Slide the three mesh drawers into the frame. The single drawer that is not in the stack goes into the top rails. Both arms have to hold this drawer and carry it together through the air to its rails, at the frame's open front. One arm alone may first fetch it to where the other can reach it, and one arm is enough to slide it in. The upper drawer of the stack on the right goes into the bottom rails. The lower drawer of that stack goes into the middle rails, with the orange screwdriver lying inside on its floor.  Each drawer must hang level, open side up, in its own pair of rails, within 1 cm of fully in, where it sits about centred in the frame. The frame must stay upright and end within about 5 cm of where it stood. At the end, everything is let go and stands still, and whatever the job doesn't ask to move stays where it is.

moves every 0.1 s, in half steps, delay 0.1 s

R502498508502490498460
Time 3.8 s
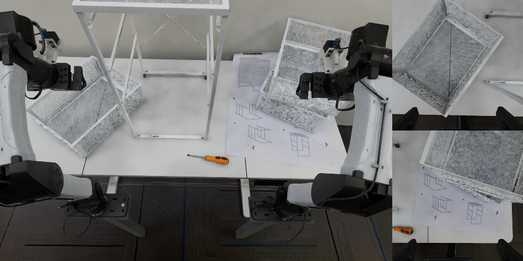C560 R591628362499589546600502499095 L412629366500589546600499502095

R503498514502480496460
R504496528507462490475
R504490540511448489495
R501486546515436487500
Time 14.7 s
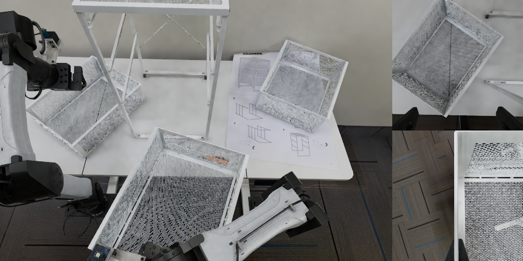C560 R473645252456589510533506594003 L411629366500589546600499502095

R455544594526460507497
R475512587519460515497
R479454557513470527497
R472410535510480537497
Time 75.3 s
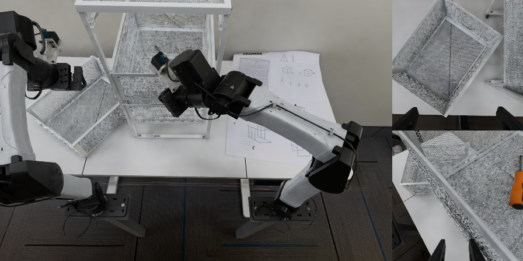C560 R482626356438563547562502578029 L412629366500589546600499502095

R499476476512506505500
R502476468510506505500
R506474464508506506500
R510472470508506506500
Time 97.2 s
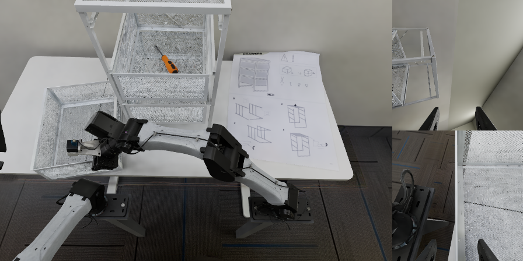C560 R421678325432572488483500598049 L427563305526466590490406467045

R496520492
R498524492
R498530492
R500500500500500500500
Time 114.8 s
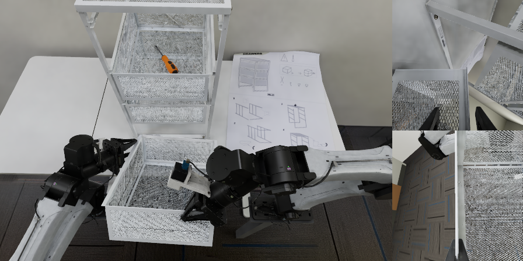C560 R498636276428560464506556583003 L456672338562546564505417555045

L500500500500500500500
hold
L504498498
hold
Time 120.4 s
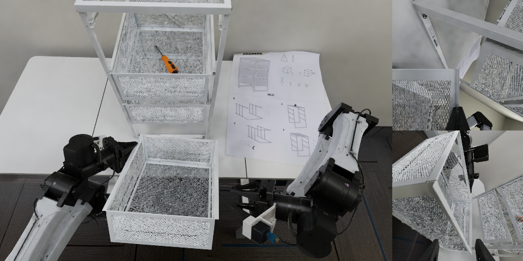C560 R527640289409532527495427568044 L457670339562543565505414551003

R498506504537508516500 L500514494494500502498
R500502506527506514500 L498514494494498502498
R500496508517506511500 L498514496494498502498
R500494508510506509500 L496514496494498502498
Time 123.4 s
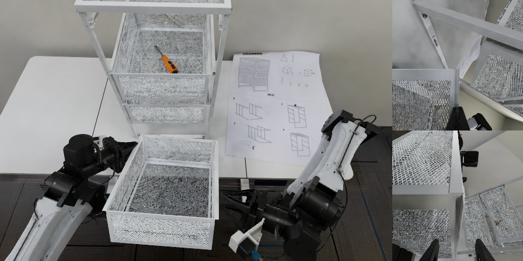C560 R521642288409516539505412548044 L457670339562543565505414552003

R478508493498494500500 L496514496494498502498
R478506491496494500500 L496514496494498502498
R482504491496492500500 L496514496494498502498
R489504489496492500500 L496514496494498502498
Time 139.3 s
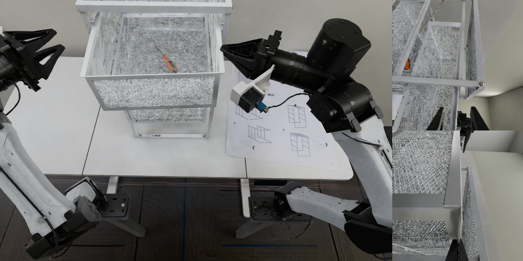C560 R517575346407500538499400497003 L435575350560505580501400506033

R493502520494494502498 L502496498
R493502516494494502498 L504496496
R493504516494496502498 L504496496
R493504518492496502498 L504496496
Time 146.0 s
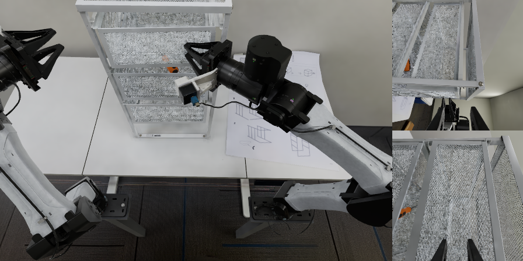C560 R499588359423505563496400504025 L435575350559505580502400505033

R520488437504512506500
R520490461502512504500
R517502475500512500500
R511512481498512498500
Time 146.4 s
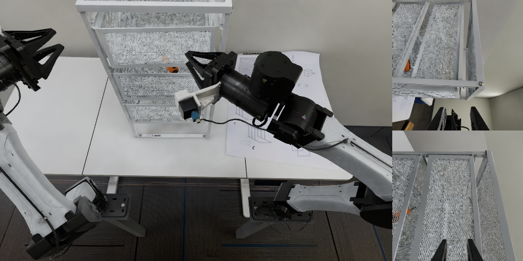C560 R500584349424501565499400501025 L435575350559505580502400505033

R507516476498510498500
R509512478498508498500
R513506485500508500500
R511506489500508500500
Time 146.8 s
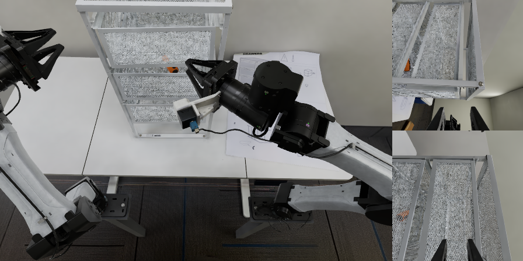C560 R500585344425502566498400501025 L435575350559505580502400505033

R509506488500508500500
R507508488498506500500
R507508488498506500500
R506508492500506500500
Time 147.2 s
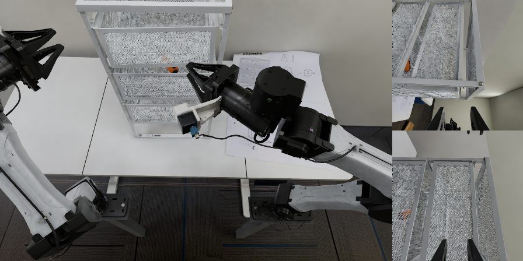C560 R501585341425502566498400501025 L435575350559505580502400505033

R506506496500506500500
R506506502500506500500
R506504504
R504506502
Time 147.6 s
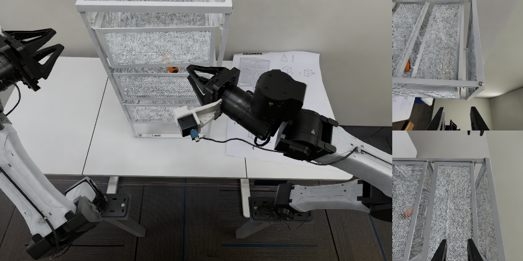C560 R501585340426502567498400501025 L435575350559505580502400505033

R504506502
R502504502
hold
R502496500
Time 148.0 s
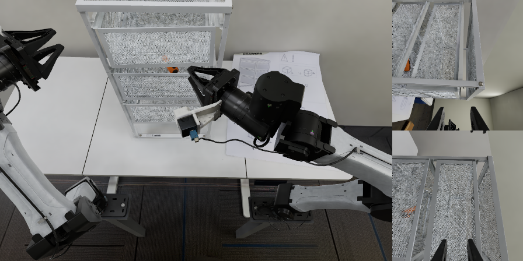C560 R501587341427503568497400501025 L435575350559505580502400505033

R502496500
R500496498
R500494500
R500494500
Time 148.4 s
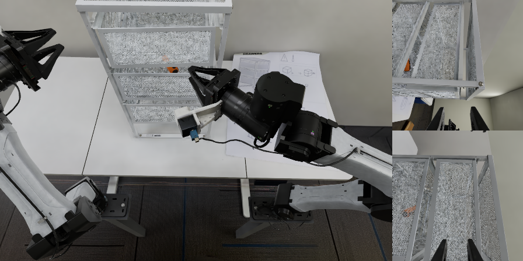C560 R502587341427503568497400501025 L435575350559505580502400505033

R500496500
hold
hold
hold
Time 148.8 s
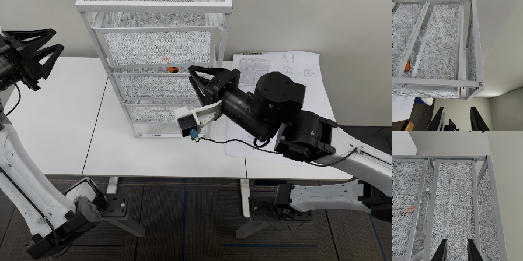C560 R502586341427502568498400501026 L435575350559505580502400505033

hold
hold
hold
hold
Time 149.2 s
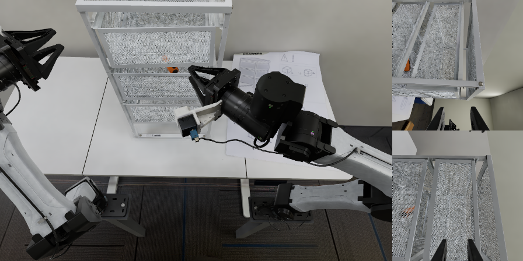C560 R502586341427502568498400501026 L435575350559505580502400505033

hold
hold
hold
hold
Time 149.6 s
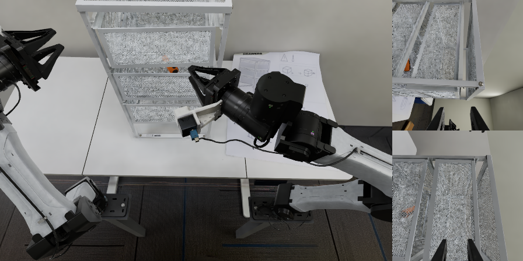C560 R502586341427502568498400501026 L435575350559505580502400505033

done
